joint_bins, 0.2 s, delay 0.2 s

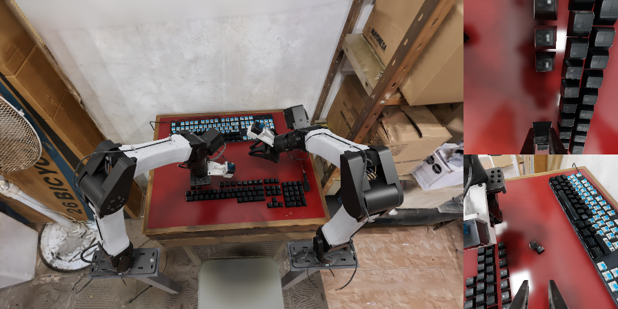R joints 13 92 55 -22 -47 -50, 324 -109 121, 18 80 -58, 97 -23 -1, 21. L joints -44 108 74 -53 0 44, 255 66 37, 4 -4 -100, -100 -4 -4, 14. Camera -164 -28 853, 54 -1 -84, -4 -100 -1

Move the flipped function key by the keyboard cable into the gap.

128 128 128 128 128 128 54 128 132 130 126 128 128 31
